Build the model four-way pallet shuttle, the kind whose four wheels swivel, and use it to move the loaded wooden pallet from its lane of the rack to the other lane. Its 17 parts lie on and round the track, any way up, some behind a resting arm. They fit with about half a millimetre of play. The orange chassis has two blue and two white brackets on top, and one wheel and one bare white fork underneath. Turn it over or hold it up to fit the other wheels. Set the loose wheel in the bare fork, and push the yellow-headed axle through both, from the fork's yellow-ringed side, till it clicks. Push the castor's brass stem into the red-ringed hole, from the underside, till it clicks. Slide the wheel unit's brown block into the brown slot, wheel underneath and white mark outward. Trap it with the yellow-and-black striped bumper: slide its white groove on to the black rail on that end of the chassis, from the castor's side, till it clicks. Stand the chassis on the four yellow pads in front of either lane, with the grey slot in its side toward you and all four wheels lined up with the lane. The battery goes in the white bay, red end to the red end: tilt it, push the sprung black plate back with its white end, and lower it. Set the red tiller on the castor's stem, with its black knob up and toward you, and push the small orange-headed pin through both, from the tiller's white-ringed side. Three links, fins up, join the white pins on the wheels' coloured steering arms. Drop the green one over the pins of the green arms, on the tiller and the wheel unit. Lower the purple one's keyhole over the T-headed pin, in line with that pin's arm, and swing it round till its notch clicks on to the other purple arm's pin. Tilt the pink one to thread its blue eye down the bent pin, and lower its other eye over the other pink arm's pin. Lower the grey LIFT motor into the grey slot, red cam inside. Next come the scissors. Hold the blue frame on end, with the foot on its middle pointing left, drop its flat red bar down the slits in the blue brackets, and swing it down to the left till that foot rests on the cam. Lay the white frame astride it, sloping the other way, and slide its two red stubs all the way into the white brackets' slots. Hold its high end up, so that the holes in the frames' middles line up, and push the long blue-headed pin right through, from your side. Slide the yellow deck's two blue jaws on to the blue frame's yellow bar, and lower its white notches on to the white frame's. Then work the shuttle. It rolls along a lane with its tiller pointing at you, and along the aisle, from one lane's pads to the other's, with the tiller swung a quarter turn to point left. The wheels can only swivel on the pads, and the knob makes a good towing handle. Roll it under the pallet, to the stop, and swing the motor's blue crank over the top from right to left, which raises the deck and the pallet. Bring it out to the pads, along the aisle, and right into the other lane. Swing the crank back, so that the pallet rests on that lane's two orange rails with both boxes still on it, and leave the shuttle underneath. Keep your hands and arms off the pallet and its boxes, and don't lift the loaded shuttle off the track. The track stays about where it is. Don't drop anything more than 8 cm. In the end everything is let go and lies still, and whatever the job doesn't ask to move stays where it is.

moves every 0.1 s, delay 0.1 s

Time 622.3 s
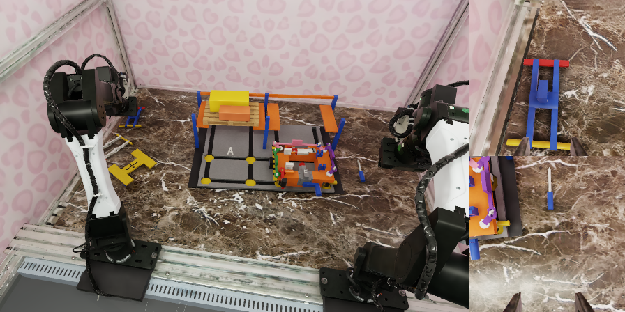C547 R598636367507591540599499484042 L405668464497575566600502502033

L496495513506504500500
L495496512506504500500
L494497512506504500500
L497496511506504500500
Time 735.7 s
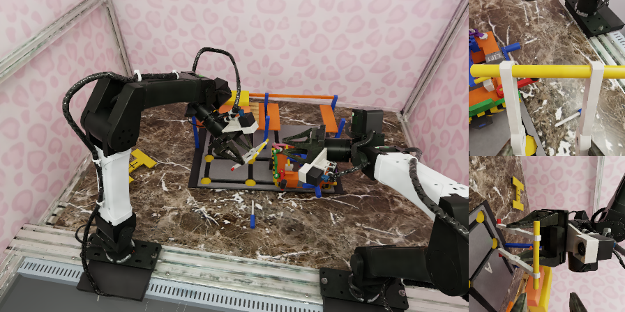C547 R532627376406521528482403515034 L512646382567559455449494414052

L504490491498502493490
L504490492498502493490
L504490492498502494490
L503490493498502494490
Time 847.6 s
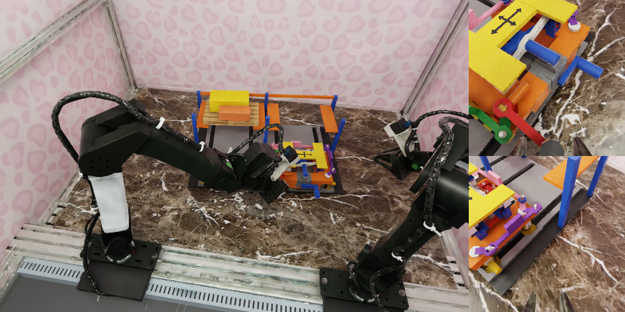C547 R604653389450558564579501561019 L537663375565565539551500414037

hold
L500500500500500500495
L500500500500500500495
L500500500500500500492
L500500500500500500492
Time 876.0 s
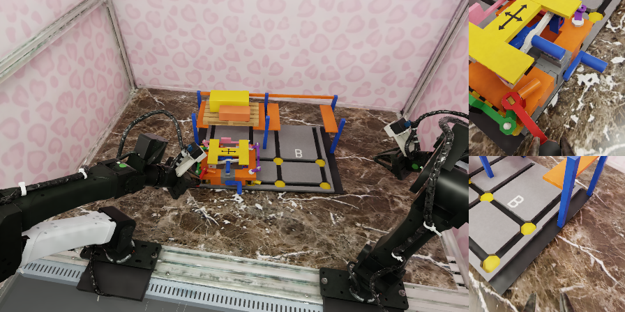C547 R604653389451559564579500561019 L477663378564565540552501414017

hold
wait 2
L504500499
L508500498
L510500499
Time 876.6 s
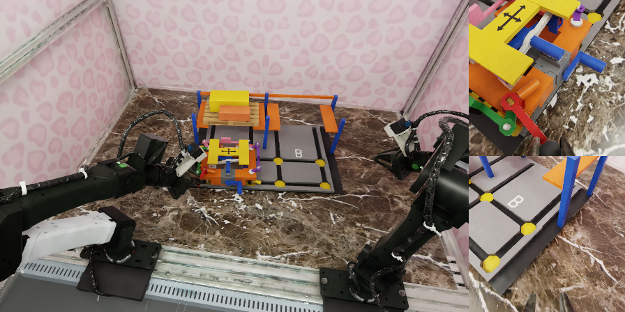C547 R604653389451559564579500561019 L478663378565565539551501414017

L510499500
L508499502
L507500502
L505500502
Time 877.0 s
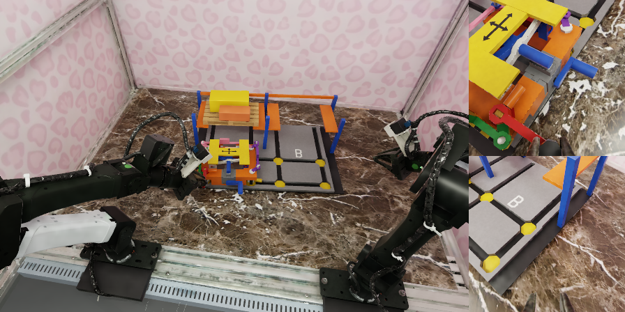C547 R604653389451559564579500561019 L481663377566564538549501413017

L502500502
L500500502
hold
hold
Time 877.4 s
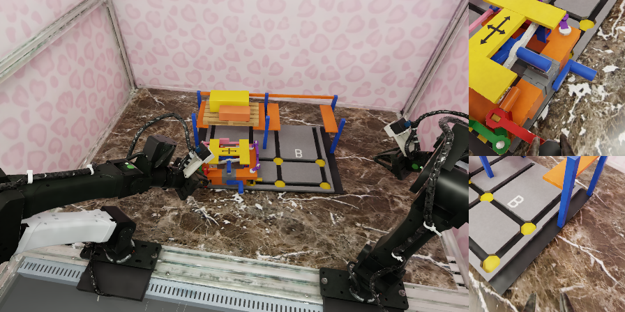C547 R604653389451559564579500561019 L482663378566564539550501413017

hold
L498500501
L498500501
hold
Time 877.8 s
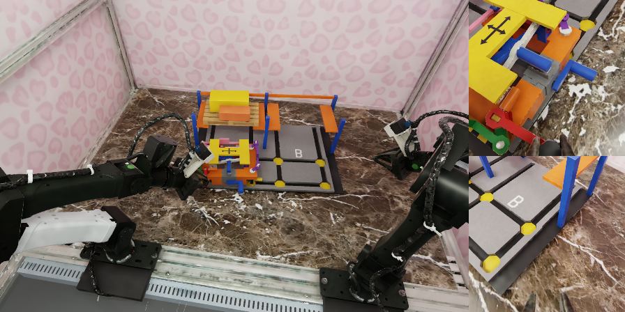C547 R604653389451559564579500561019 L483663378566564539550501414017

hold
hold
hold
hold
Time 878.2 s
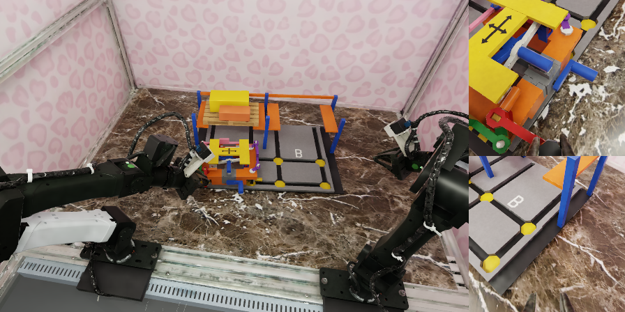C547 R604653389451559564579500561019 L482663378565565539551501414017

hold
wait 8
L498500503
L496500505
L495500506
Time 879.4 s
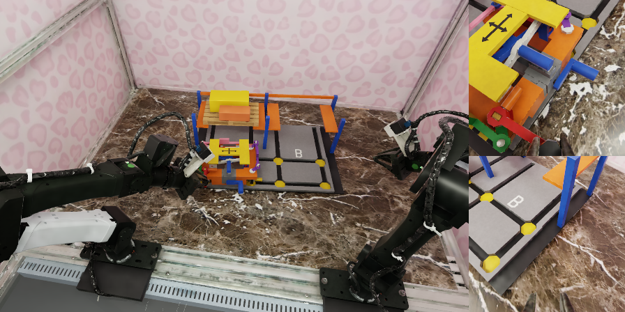C547 R604653389451559564579500561019 L482663378565565539551501414017

L495500506
L497500507
L500500507
L500500507
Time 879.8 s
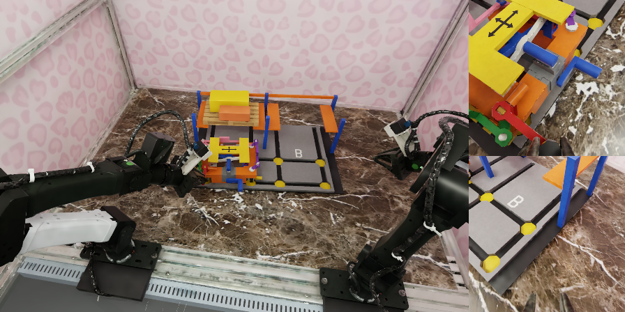C547 R604653389451559564579500561019 L481663380564565540552500415017

L501499508
L500501509
L501500509
L501500509
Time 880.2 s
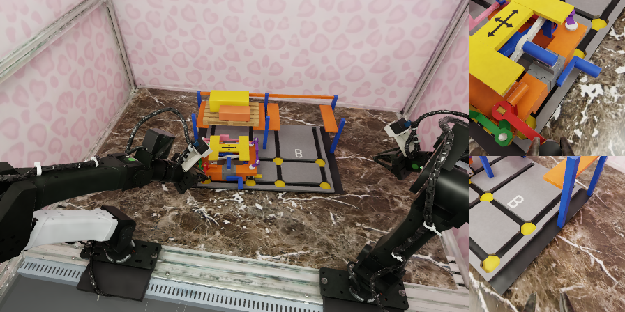C547 R604653389451559564579500561019 L480663382564566539552500415017

L501500509
L501501508
L501501509
L501501509
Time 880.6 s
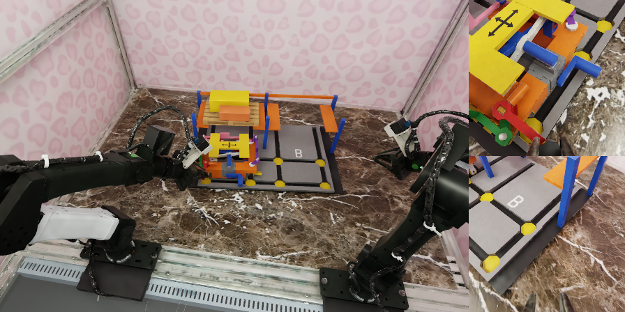C547 R604653389451559564579500561019 L481663385564566539552501415017

L501500508
L501500508
L502501508
L502500509
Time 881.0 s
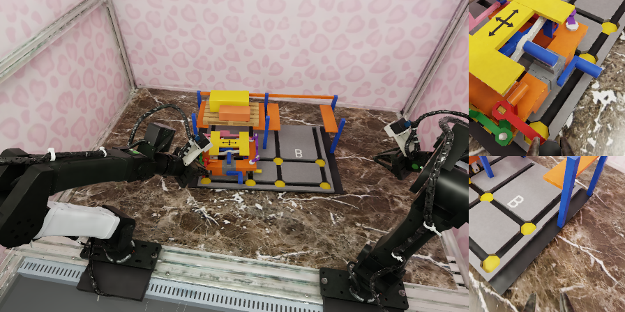C547 R604653389451559564579500561019 L481663387564566539552501415017

L501500509
L501501508
L502500508
L502500508
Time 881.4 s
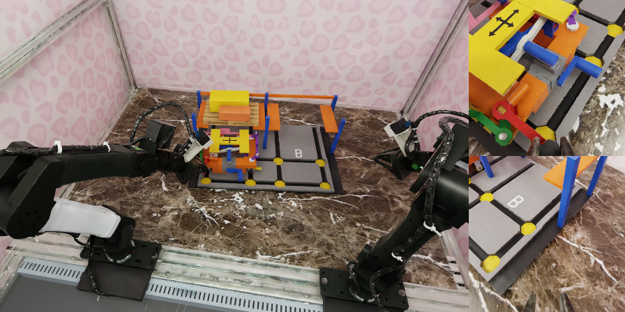C547 R604653389451559564579500561019 L481663390564566540552501415017

L501501509
L501501508
L502501508
L502501508
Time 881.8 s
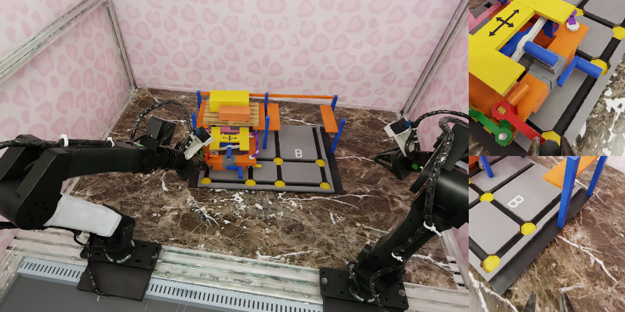C547 R604653389451559564579500561019 L481663393564566540552501415017

L502500508
L501500509
L501500508
L501501508
